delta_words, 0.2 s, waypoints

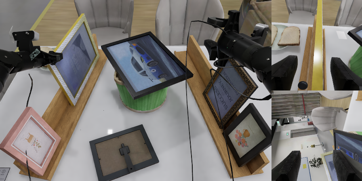R 218 336 528, -28 22 94, -1 97 -23, 49. L -311 464 581, 22 52 82, 97 -13 -18, 49. Camera 706, -1 75 67, 100 1 0

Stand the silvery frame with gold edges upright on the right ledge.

R near 1 tipaway 0 close 1 L right 3 down 8 near 1 tipnear 1 cw 1 tipleft 1 close 1
